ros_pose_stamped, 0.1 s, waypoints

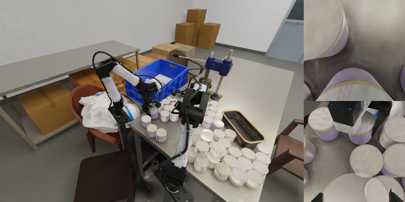R 275 -1 138, -37 61 -70, 86 50 -2, 66. L 204 136 36, 10 -46 -88, -98 -19 -2, 64. Camera -232 -451 732, 46 63 -62, 81 -59 0
right_pose: {position: {x: 0.2755, y: -0.0010, z: 0.1382}, orientation: {x: -0.463, y: -0.797, z: -0.184, w: 0.341}}
right_gripper: {position: 0.0658}
left_pose: {position: {x: 0.2043, y: 0.1361, z: 0.0360}, orientation: {x: 0.746, y: -0.621, z: 0.192, w: 0.147}}
left_gripper: {position: 0.0640}

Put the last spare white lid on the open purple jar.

right_pose: {position: {x: 0.2758, y: -0.0010, z: 0.1381}, orientation: {x: -0.464, y: -0.797, z: -0.185, w: 0.340}}
right_gripper: {position: 0.0603}
left_pose: {position: {x: 0.2021, y: 0.1368, z: 0.0304}, orientation: {x: 0.749, y: -0.619, z: 0.180, w: 0.153}}
left_gripper: {position: 0.0596}
